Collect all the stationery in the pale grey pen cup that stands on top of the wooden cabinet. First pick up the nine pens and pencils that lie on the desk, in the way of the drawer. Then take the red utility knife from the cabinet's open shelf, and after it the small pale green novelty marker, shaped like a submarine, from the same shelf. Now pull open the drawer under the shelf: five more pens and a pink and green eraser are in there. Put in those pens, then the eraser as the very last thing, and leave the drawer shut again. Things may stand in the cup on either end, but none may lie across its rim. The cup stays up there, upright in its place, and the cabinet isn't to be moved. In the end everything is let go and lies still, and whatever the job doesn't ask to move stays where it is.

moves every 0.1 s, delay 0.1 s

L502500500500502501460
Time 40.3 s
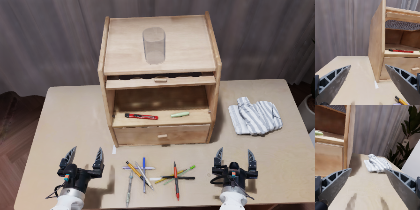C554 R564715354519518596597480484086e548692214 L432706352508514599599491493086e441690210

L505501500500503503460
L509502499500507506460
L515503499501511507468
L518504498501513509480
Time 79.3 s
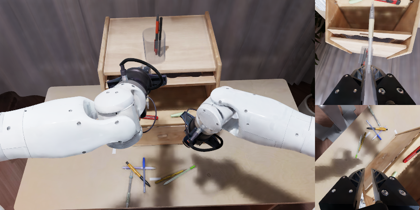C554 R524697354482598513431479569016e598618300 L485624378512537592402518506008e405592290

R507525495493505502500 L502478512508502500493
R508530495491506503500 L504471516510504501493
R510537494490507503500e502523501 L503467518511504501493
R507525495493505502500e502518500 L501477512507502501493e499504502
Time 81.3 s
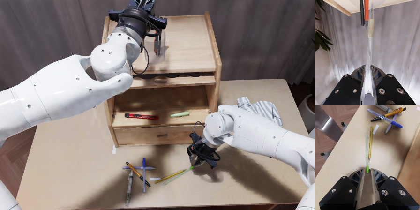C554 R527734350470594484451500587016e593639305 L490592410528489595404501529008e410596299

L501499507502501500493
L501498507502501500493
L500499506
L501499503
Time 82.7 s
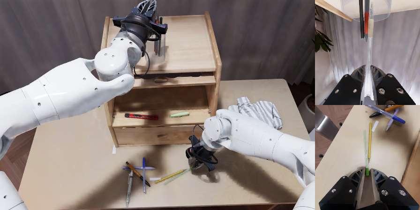C554 R526740349469594484454500589016e592642305 L491602415530492595405505530008e412600302

R500509500 L500530501
R501508499 L500532501
R501505500 L500517500e497511503
R501505499 L500513503497500501493e499509503
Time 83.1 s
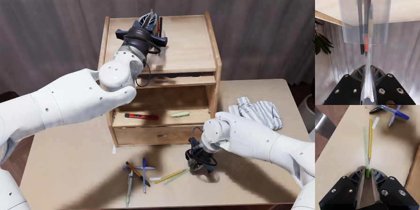C554 R526743349469594484455500589016e591643306 L491613415530492595405504530008e412604304

R501505500 L500512506495500500493
R501505499 L501511506495500500493
R501503499500500499484 L502506506495500501493
R501502499500500499484 L502502508495500501493
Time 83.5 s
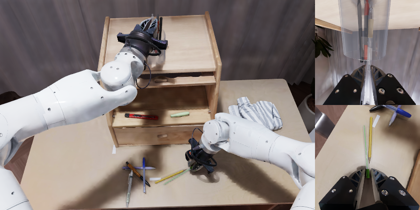C554 R526745349469594484455500589011e591644306 L491618417530499595405506530008e412606305

R501501500500500500493 L502499508495500501493
R501501499500500500493 L502498507495500501493
R501501499500500500493 L501498507496500500493
L501499507496500500493
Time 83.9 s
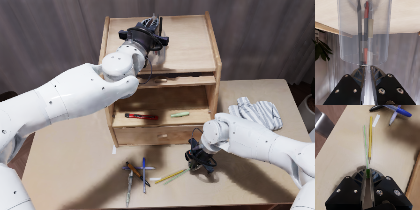C554 R526745349469594484455500589007e591644306 L492620420530507595405507529008e414605306

L501499504
L501497501499500500514
L500498500500500500509
L500498500500500500506
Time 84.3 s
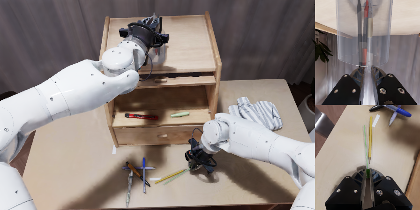C554 R526745349469594484455500589007e591644306 L492620422530510595405507529013e415605306

L500498500
L500498500
hold
hold
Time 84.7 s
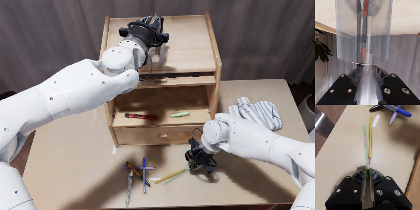C554 R526745349469594484455500589007e591644306 L492619422530510595405507529017e415605306

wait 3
R500496500 L500497499
R500492500 L500493498
R499480501502499499493 L496489491499500500500
R496469504504498499493 L492487484497499501500
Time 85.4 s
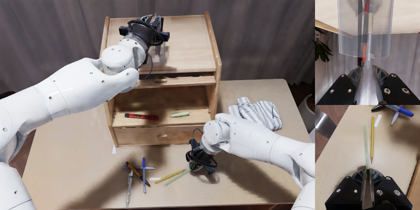C554 R527743348471594484455501589007e592642305 L492617420530511595405508529017e414603305

R493462505506496499493 L491491477495499501500
R492459505507496498493 L492495472493499501500
R492460505507496498493 L491499473493499502500
R492461505509494498493 L493502472493499502500
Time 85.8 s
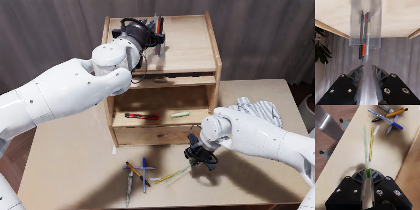C554 R526731348475596489451497587007e595636304 L489615411528520594404509527017e409601300

R491460505510493497493e507487495 L493509470491499502500
R490458504510493497493e505487496 L494511468491499502500e485503489
R491469504507496499493 L496507478495499501500e490505493
R493470505507496499493 L498511478494500501500
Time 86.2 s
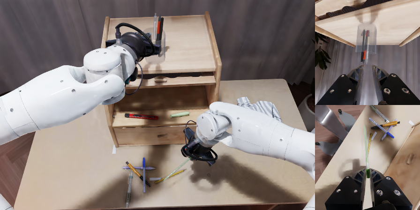C554 R523717349480598498443490581007e597631303 L486618400526531591403509524017e404599295

R494465506509494497493 L496518473491499501500
R492458508511493497493 L495516469491499502500
R493469506507495498493 L497511478494499502500
R494469507507495498493 L498512480494499501500
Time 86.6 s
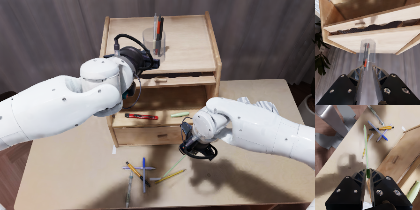C554 R522705350484598507436484576007e597625302 L485624389524542587403510522017e401600292

R494464509509494497493 L497518475492499501500
R492458510511493497493 L496520472491499502500
R494470507508495498493 L497513481494499502500
R494470507507495498493 L498515484494499502504e497507501
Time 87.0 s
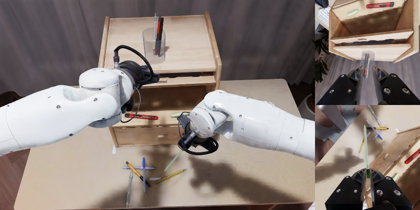C554 R521693353487598517430479569007e597620301 L484631380522552582403511519017e399600290

R494464508509494496493 L497523481492498502500e497509502
R492457510511493496493 L498529478490499502500
R493470506507495498493 L499520485493499501500
R494470506507495498493 L498521487494499501500
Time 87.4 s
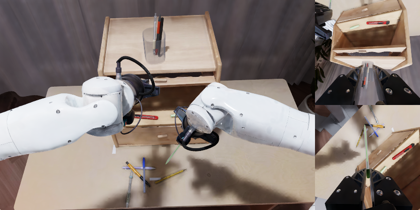C554 R520682356491596527424476561007e596614301 L483639372520561576402511516020e398602290

R494464507509494497493 L498529485492499502500
R492458509511493497493 L497535482490498502500
R494470506508495497493e495478495 L498525488493498501500
R494470507507495497493e494476495 L498525489493499502500
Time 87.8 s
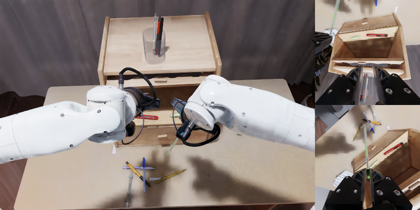C554 R518670358493593536419473552007e595609300 L483649366518569570402511514020e398603291

R494465509509493496493 L498531486491499502500
R493460512510493496493 L498536484489498502500e502512508
R494471508507495498493 L497525489493499502500e501510507
R493470509508496498493 L498524491493499501500
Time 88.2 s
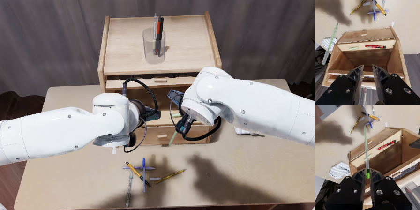C554 R517658362494589545414473542007e593601298 L482661361515578561401510511020e399605294

R492465512509494497493e492478493 L497530491491498502500
R490460514510493496493e490475492 L496537490490498503500
R494471511508496497493 L496526494493499502500
R493472511508496498493 L495527495493499501500
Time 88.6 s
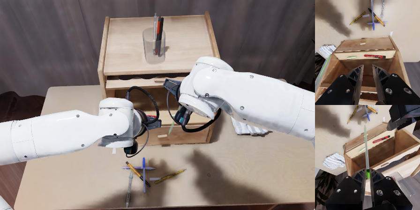C554 R515645367495583556409473532007e590594296 L482673357512585552401509508020e401608297

R491467513509494497493 L495533496491498501500
R489461515510493497493e491482493 L495539494490498502500
R491471510507495498493e492483493 L496527496493499502500
R494471510507496497493 L496527496492499502500
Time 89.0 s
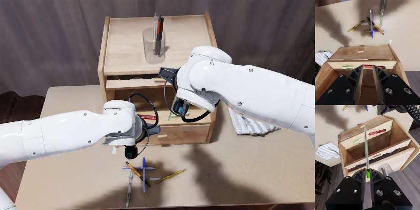C554 R512636371494577563406474523007e588591295 L480683356510590543401509505020e402611299

R492467512509494496493 L496532496491499502500
R490461514510493497493 L494539494490498502500e505520510
R491471509507495498493 L495528495493498502500e503517506
R491471510507496498493 L496527496493499502500
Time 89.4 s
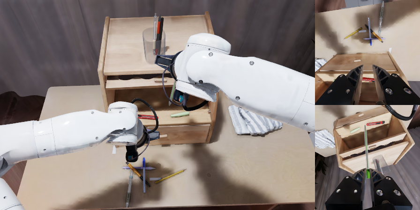C554 R510625376493571570404477513007e586587294 L479695354508594532400507503020e404616302

R490466512509494497493 L497531496491499502500
R489460514510493497493 L495538494490498502500
R491471509507495498493 L495527496493499501500
R491473510507495498493 L496527497493499501500
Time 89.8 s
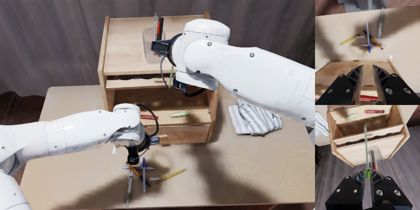C554 R507613382490562577402481503007e584585293 L478708353505598521400505501020e408622306

R489468514509493496493 L498533497491498502500
R489463516511493496493 L497540494489498503500
R491474509507496498493 L497526497493499502500e508518506
R490479513507496498493 L498522498494499501500e507518504
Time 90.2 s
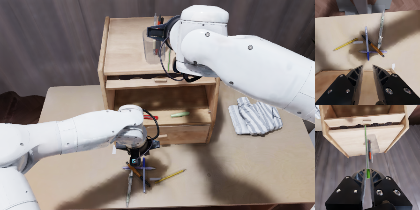C554 R505602388487554583401486494007e581583294 L477720351503600509400503499020e412627309

R487475521509493497493 L501525499493498501500
R487476525509493496493 L501529497492498502500
R492485515505496498493 L500519498495499501500
R491490514505496499493 L499511499
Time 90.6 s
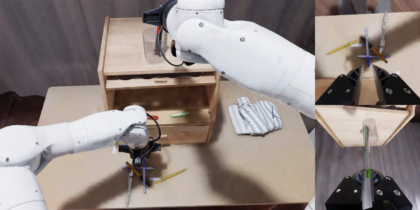C554 R501595396483545587402492485007e578583296 L478729351502600500400502497020e416632311

R491488517506496498493 L499509499498499501500
R491491517505496498493 L499509498
R491490514504497498493 L499508498498500501500
R493492511503497499493 L499507498
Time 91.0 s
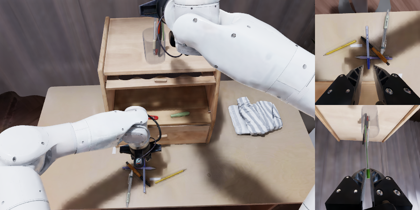C554 R499592403480540589402496480007e576584298 L479731351501600499400501496020e417634312

R494493505503498500493e497504505 L499505498
R496495504502499500493 L498503498
R495494504502498500493 L498503499
R495493505502498500493 L499503499
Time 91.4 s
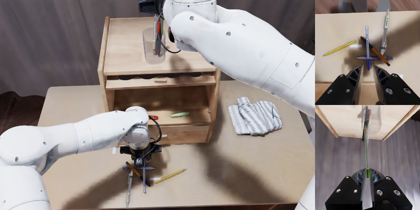C554 R498591406478537590403498478007e574585300 L479732351501600498400501496020e418634312

R494493504502498499493 L499502499
R494494505
R494494504502498500493
R496495502
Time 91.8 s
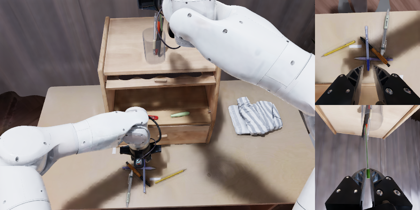C554 R496590409477535591403500475007e573585301 L478732351501600498400501496020e418635312

R497496499
R498496499
R497496498
R497496498
R497496498
R498496498
R498497499
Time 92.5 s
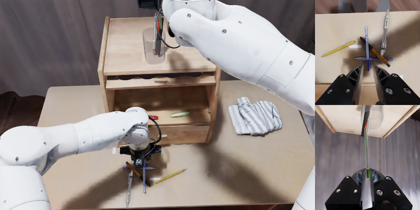C554 R496589409476535591403500475007e572585301 L478732351501600498400501497020e418635312

R498498499
hold
hold
hold
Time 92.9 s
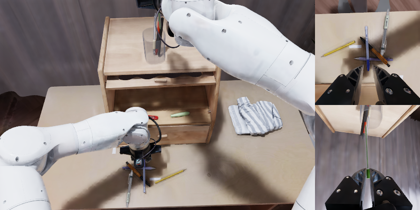C554 R496589409476534591403500474007e573586301 L478732351501600498400501497020e418635312

hold
R500505500500500502493 L501505500499499500500
R500510499500500505493 L501510501
R501526499499500504493 L502515501499498500500
R502536500 L502517501
R502534500 L502514500500498501500
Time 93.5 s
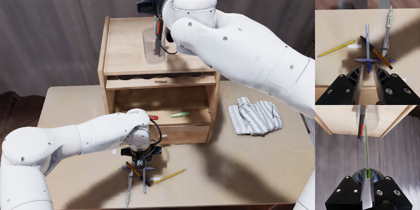C554 R495594409474532591403495474007e575588302 L479737351501600497400501495020e420637313

R502534500 L501510500
R502536501 L501508500
R502538500 L500507501
R503531502497500501493e506516507 L500506501
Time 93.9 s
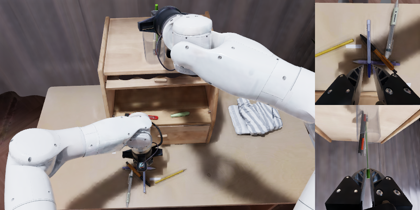C554 R495607409474533591404495474007e577592303 L479741351500600497400500493020e422639313

R504525503497500502493e506515507 L500504500
R505521504497501502493 L500503500
R503513502 L501502500
R504508504496500502493 L501501500500500499480
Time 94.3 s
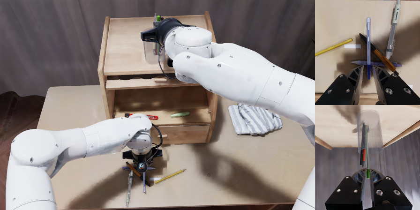C554 R496616410474535590404492475007e579596305 L479743351500600497400500493020e422640313

R505506507495499503493 L501500500500500499480
R507503509495500503493 L500500500500500500492
R507503507496501503493 L500500500500500500494
R505502506496500503493 L500500500500500500494
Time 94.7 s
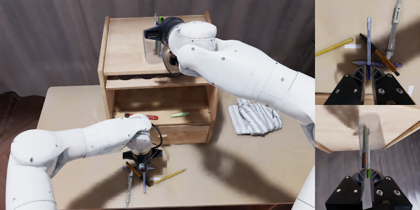C554 R498617412472539587404487475007e579597306 L479743351501600497400500493007e422640313

R504504506495499503493 L500500500500500500494
R505502507496500503493
R503502504498501501514
R500502501499500500509
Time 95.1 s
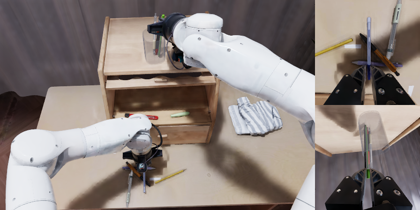C554 R499617415470543585405482476009e579598306 L479743351501600497400500493007e422640313

R500502500500500500506
hold
R500502500
R500503500
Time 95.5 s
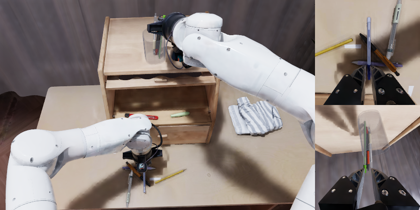C554 R499617415470543585405481476016e579598307 L479743351501600497400500493007e422640313

R501502500
hold
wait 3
R501497499 L500496500
R501494498 L500492500
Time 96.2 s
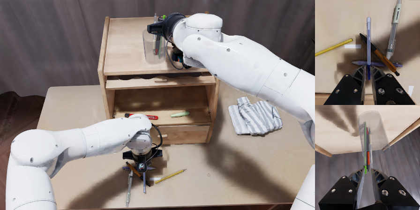C554 R499618414470543585405482476016e579598306 L479743351500600497400500493007e421640313

R503488490498501501500 L500480502501500500494
R506485483496502502500 L500471502503501499494
R507488477495503502500 L499465503506501499494
R508494473493505503500 L498463501507501499494
